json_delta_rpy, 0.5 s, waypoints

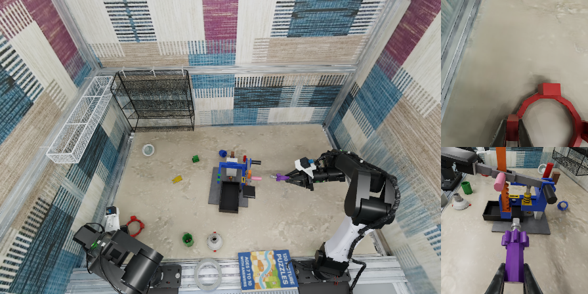R 313 -227 150, 12 93 -36, 99 -13 -1, 18. L 174 463 22, 60 11 -79, 18 -98 0, 10. Camera -112 48 915, 62 0 -79, -3 -100 -2

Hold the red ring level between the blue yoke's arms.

{"right": {"position": {"x": 0.8, "y": 61.5, "z": -39.7}, "rotation": {"roll": -0.2, "pitch": -0.1, "yaw": -0.2}, "grip": 0.00}, "left": {"position": {"x": -3.0, "y": -6.8, "z": 44.7}, "rotation": {"roll": -0.1, "pitch": 0.0, "yaw": 0.0}, "grip": 0.00}}
